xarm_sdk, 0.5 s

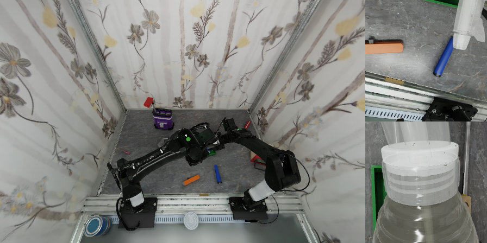R 323 -109 135, 16 65 -74, 92 18 36, 69. L 164 -20 255, 13 -29 -95, 43 -85 32, 31. Camera -112 73 897, 63 -2 -78, -1 -100 1
right.set_servo_cartesian([323.1, -108.8, 134.9, 154.3, -34.6, 116.3])
right.set_gripper_position(608)
left.set_servo_cartesian([164.0, -20.0, 254.9, 161.5, 0.6, 26.5])
left.set_gripper_position(267)

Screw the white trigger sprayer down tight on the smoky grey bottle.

right.set_servo_cartesian([266.8, -78.4, 136.3, 153.8, -49.1, 119.9])
right.set_gripper_position(252)
left.set_servo_cartesian([161.0, -6.0, 269.3, 160.0, -0.4, 28.5])
left.set_gripper_position(259)
